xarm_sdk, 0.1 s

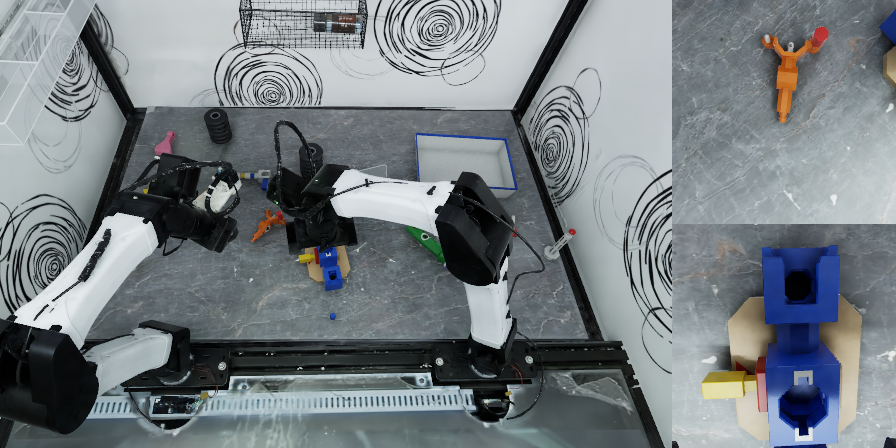R 240 20 92, 20 1 -98, 15 -99 2, 93. L 244 219 150, 42 -26 -87, -52 -85 0, 50. Camera -196 20 860, 53 -4 -85, -3 -100 3
right.set_servo_cartesian([240.0, 20.3, 92.0, 178.9, -11.6, 8.6])
right.set_gripper_position(846)
left.set_servo_cartesian([243.6, 219.5, 150.1, 179.7, -29.8, -31.5])
left.set_gripper_position(453)

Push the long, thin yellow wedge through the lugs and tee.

right.set_servo_cartesian([238.8, 23.5, 92.8, 180.2, -8.0, 9.5])
right.set_gripper_position(848)
left.set_servo_cartesian([245.1, 221.8, 152.2, 180.3, -30.1, -30.8])
left.set_gripper_position(464)
